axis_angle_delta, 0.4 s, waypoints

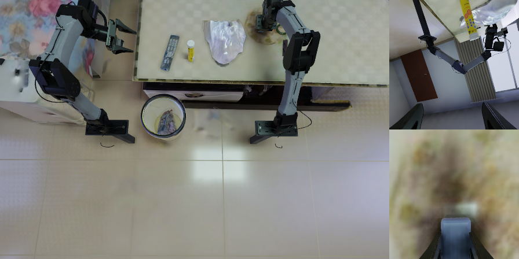R 539 -367 481, 39 0 -92, 0 -100 0, 31. L 292 239 698, -8 -95 -31, 94 -18 28, 71. Camera -222 -12 1409, 21 0 -98, 1 -100 0

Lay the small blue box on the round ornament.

right position: -0.2 0.0 0.7; rotation: -0.39 0.67 0.63 0.1; gripper: 5.9
left position: 0.0 0.0 0.0; rotation: -0.49 0.86 -0.10 0.1
